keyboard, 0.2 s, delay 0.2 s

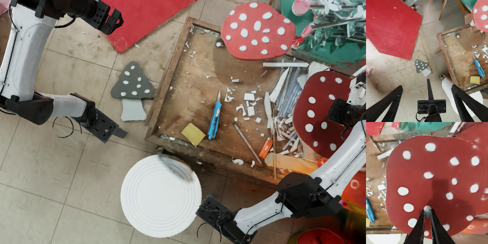R 468 827 154, 6 97 25, 93 4 -38, 13. L -211 701 412, 28 90 34, 79 -2 -61, 94. Camera 1010, 0 99 15, 100 0 0

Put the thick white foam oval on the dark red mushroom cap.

R> a2 f5 x7
